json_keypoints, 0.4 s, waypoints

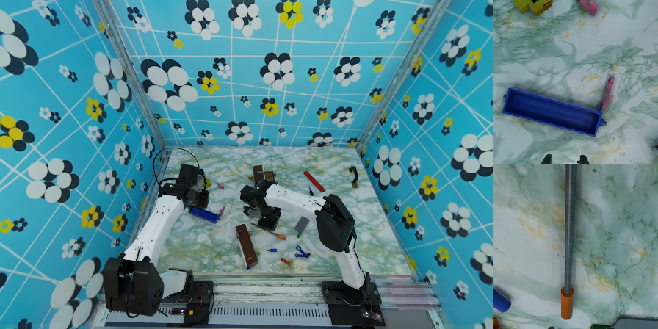R 232 -30 64, -6 -24 -97, 92 -40 4, 31. L 298 266 161, 42 -8 -90, -11 -99 3, 18. Camera -118 69 883, 64 1 -77, 1 -100 -1
{"right": {"points": [238.9, -1.8, 180.5, 208.6, -19.9, 63.1, 255.1, -40.1, 65.2]}, "left": {"points": [247.7, 274.8, 269.6, 296.0, 246.8, 161.7, 300.2, 284.5, 160.4]}}

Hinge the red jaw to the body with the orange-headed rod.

{"right": {"points": [236.1, -5.2, 165.1, 199.0, -23.1, 49.5, 245.7, -45.4, 49.5]}, "left": {"points": [235.0, 280.9, 269.8, 283.3, 261.4, 160.0, 283.4, 299.5, 159.9]}}
